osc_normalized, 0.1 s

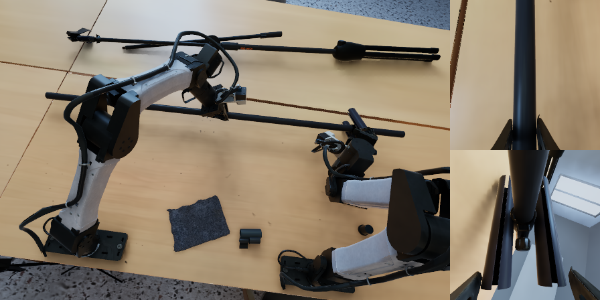R 385 -437 96, 76 -59 -27, 40 9 91, 91. L 437 -2 56, 0 -58 -81, -100 -3 2, 23. Camera 2 -2 716, 42 -2 -91, 12 -99 8

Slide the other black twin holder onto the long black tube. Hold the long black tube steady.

[-0.063, 0.006, 0.051, 0.000, 0.000, 0.000, -1.00, 0.005, 0.006, -0.012, 0.012, -0.003, 0.013, 1.00]
